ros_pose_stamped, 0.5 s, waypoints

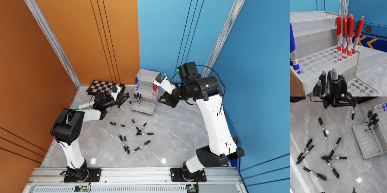R 264 -138 397, 36 56 -74, 83 -56 -3, 27. L 447 67 206, 48 -88 -2, -88 -48 5, 15. Camera -126 -55 878, 65 0 -76, 0 -100 0
right_pose: {position: {x: 0.2638, y: -0.1383, z: 0.3970}, orientation: {x: -0.827, y: -0.432, z: -0.311, w: 0.179}}
right_gripper: {position: 0.0267}
left_pose: {position: {x: 0.4471, y: 0.0670, z: 0.2060}, orientation: {x: 0.624, y: -0.350, z: 0.591, w: 0.372}}
left_gripper: {position: 0.0150}

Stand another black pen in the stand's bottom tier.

right_pose: {position: {x: 0.2638, y: -0.1384, z: 0.3971}, orientation: {x: -0.827, y: -0.432, z: -0.311, w: 0.178}}
right_gripper: {position: 0.0276}
left_pose: {position: {x: 0.4736, y: 0.0326, z: 0.2063}, orientation: {x: 0.591, y: -0.365, z: 0.623, w: 0.359}}
left_gripper: {position: 0.0000}
